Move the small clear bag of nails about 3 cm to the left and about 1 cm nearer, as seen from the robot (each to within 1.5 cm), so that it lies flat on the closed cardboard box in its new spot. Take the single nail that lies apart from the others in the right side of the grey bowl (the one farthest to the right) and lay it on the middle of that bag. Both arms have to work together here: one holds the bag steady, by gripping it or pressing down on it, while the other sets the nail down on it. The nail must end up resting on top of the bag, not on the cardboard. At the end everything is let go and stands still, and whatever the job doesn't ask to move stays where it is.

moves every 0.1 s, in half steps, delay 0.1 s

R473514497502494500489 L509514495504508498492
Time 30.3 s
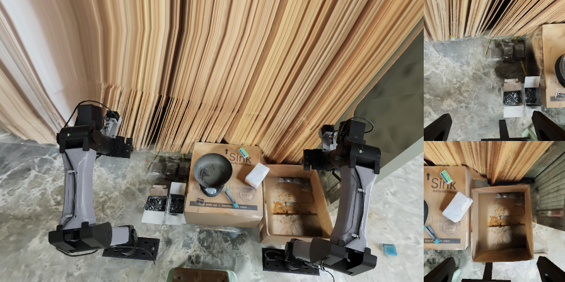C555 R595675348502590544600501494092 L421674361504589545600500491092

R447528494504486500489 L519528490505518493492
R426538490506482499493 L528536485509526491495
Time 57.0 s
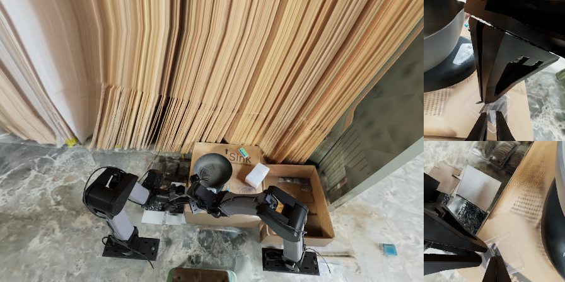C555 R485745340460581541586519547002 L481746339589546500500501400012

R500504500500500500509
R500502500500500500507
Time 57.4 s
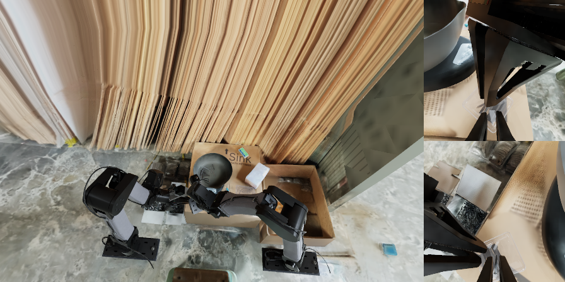C555 R485746340460582541586519547009 L481746339589546500500501400012

hold
R502490502500500502500 L500498502
R502480502502500504500
R512460499 L500494502
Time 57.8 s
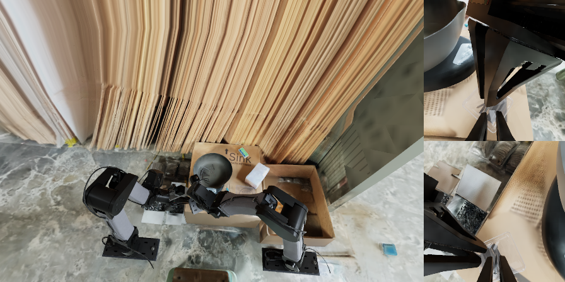C555 R485746340460582541586519547009 L481746339589546500500501400012

R521438494 L500490502
R539416488503498506500 L500486504
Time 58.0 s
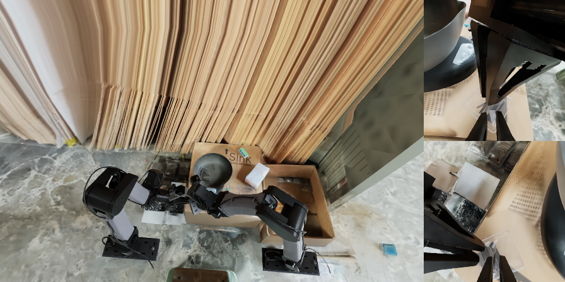C555 R486745339460582541586519547009 L481746339589546500500501400012

R554406480 L500482504
R558420481 L500480504
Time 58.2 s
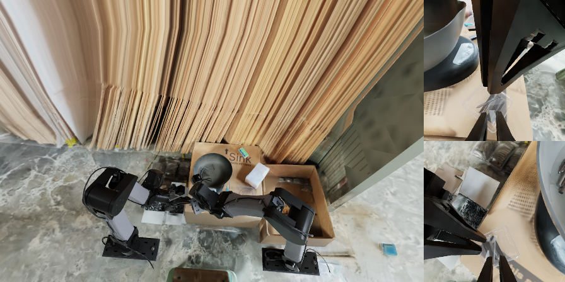C555 R488738338457580543586521547009 L481746339588547500500500400012

R566440482 L501472506
R568458482497498494500 L501466508
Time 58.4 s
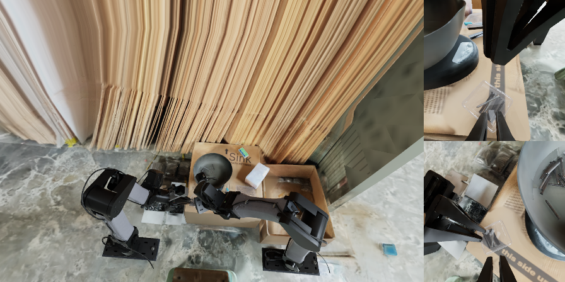C555 R492732337456578544586522546009 L481746338588548500501499400012

R568466480495496494500 L501460510
R554466482498496496500 L503460512507502495500
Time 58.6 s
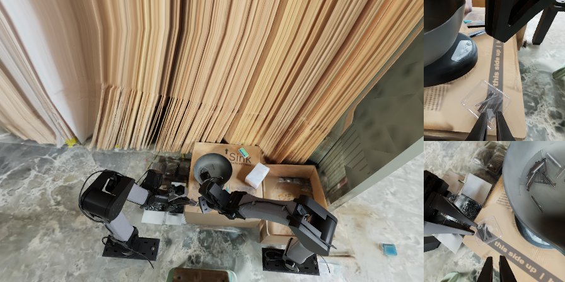C555 R497731336458579544586521546009 L480746337587549500502496400012

R535474488498494498500 L502452516509504493500
R521482490498494498500 L500448518511504493500
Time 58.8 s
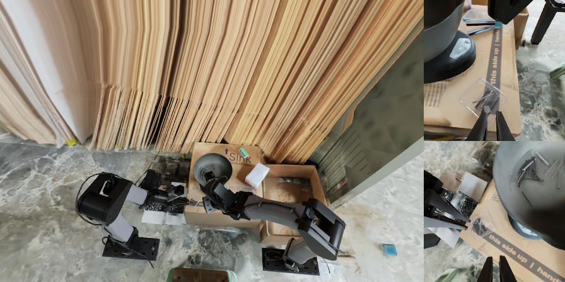C555 R499729336458579544587521545009 L479745336587550499502494400012

R515488492498494498500 L498444520513504490500
R513488494498494498500 L502444518513506490500
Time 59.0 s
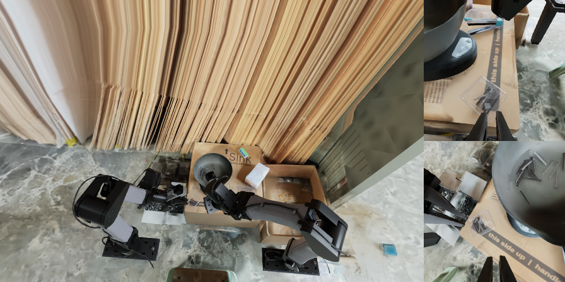C555 R500729335458580544586521546009 L477744337586551500504495400012

R513488494 L502446514511508489500
R512486497 L504444514513508488500
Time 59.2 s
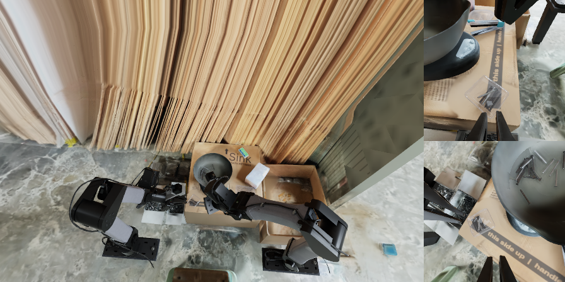C555 R500729335458580543586520546009 L477743338586551501504495400012

R507486495 L504444514513508486500
R504490496 L507442511513508486500
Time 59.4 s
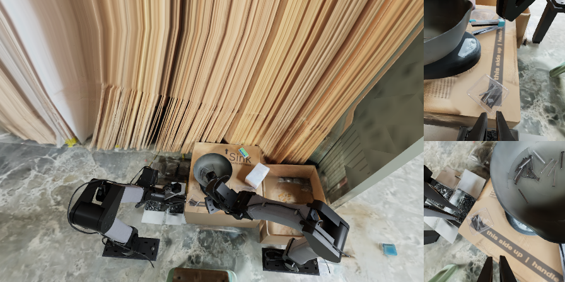C555 R501728335458580543586521547009 L475742338585552501504495400012

R502496498 L512446513513508486500
L514448513512508485500
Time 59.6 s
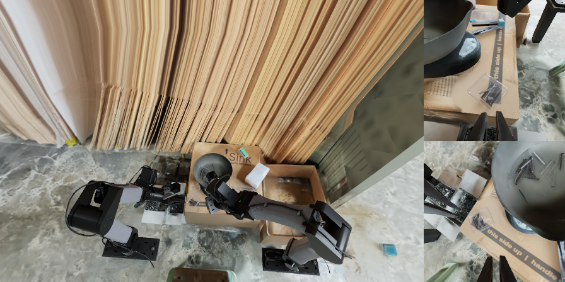C555 R501727334457580542585520548009 L475741338585552501504495400012

L516452514512508485500
L516452516512508485500
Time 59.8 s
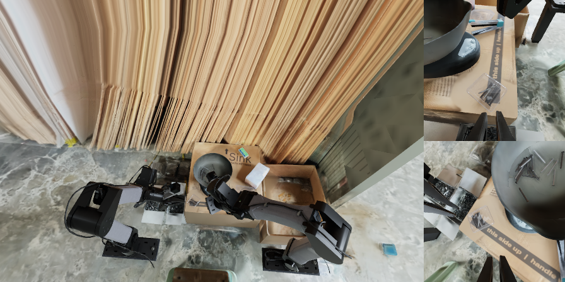C555 R501728334458581541585520548009 L475741337585553501504495400012

L518452516514508484500
L518452516514508484500
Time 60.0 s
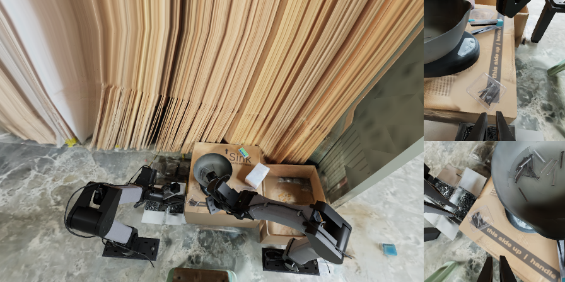C555 R501728334458581541585520548009 L475741338585552501504495400012

L515458512512508485500
L511470507507506487500
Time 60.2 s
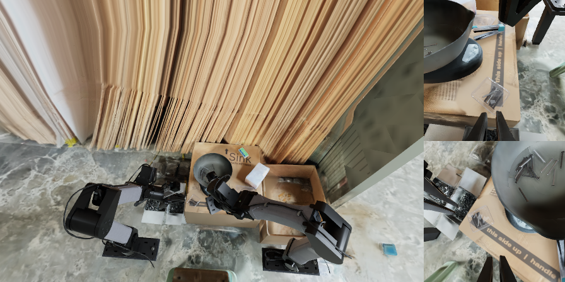C555 R501728334458581541585520548009 L476737339587549501502499400012

L506484501503504492500
L504494498
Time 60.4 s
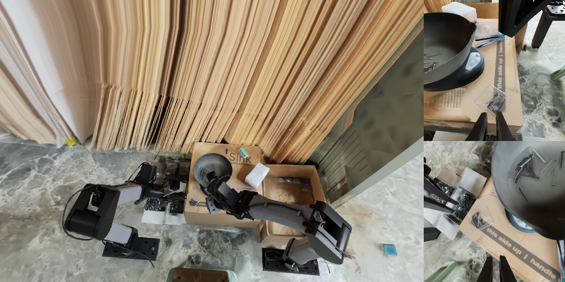C555 R501728334458581541585520548009 L477736339588547500500500400012

L500498500
hold
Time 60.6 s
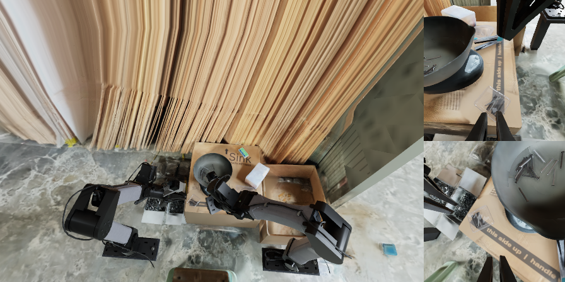C555 R501728334458581541585520548009 L477735339589546500500500400012

hold
hold
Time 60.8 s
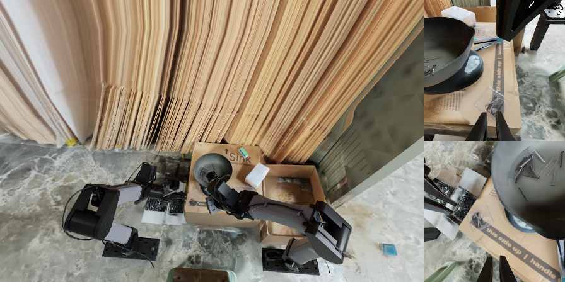C555 R501728334458581541585520548009 L477735339589546500500500400012

hold
hold
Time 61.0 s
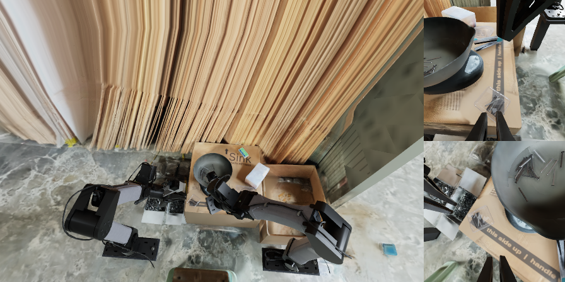C555 R501728334458581541585520548009 L477735339589546500500500400012

hold
hold
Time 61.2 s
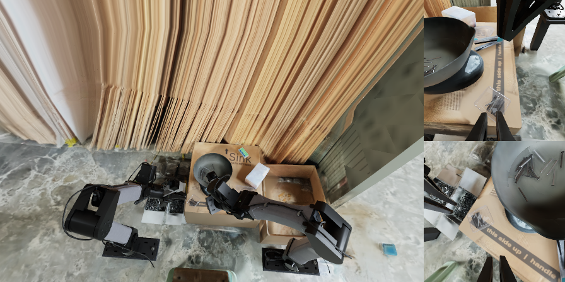C555 R501728334458581541585520548009 L477735339589546500500500400012

hold
hold
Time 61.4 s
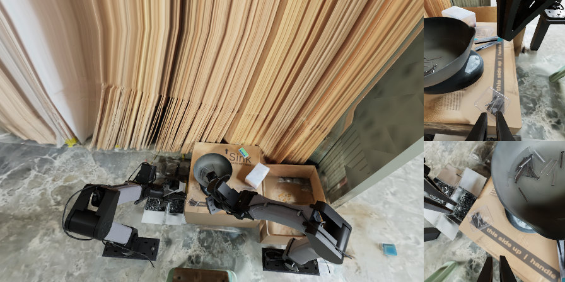C555 R501728334458581541585520548009 L477735339589546500500500400012

hold
hold
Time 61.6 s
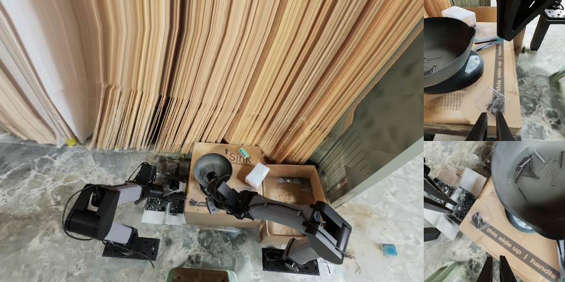C555 R501728334458581541585520548009 L477735339589546500500500400012

hold
hold
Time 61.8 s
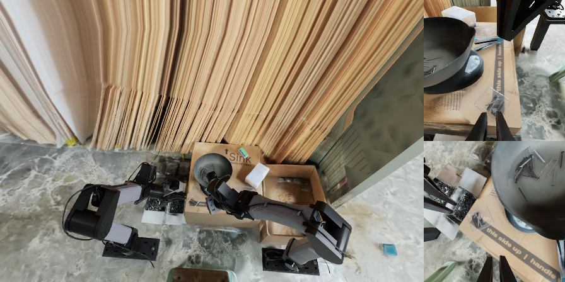C555 R501728334458581541585520548009 L477735339589546500500500400012

done
